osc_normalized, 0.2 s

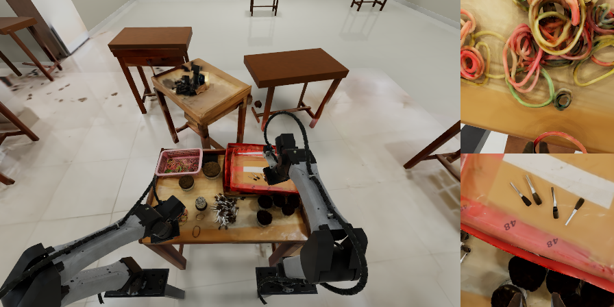R 321 -237 186, 34 12 -93, 31 -95 -1, 22. L 154 171 42, 14 3 -99, 27 -96 0, 6. Camera -81 -69 816, 65 -1 -76, -1 -100 0

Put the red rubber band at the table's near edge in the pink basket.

[0.000, 0.000, 0.000, 0.000, 0.000, 0.000, 0.53, -0.005, 0.004, -0.013, 0.007, 0.009, 0.000, 0.98]
